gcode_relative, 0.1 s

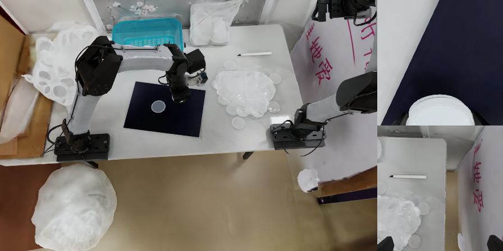R 268 -442 319, 47 2 -88, 3 -100 0, 95. L 188 35 16, 1 0 -100, -96 -28 -1, 64. Camera -286 13 872, 37 -1 -93, -6 -100 -1

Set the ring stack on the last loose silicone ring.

T2 G91 G1 X0.5 Y-0.7 Z2.9 A-0.3 B-0.1 C0.0 S61.9
